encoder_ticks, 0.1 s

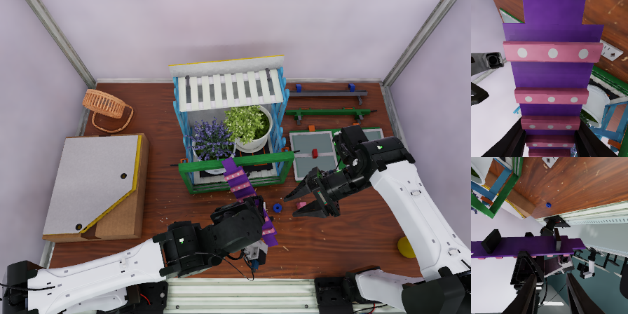R joints 11 82 74 -89 -58 50, 180 -120 243, -24 82 -53, -74 -50 -45, 37. L joints -71 77 64 -31 -29 101, 193 -23 221, 65 -45 -62, -8 77 -63, 54. Camera 9 11 875, 42 0 -91, -2 -100 -1
2176,2979,2889,1036,1386,2621,37,1235,2922,2772,1695,1716,3201,54

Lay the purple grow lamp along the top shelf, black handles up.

2176,2979,2890,1036,1388,2621,37,1235,2900,2777,1725,1707,3202,13
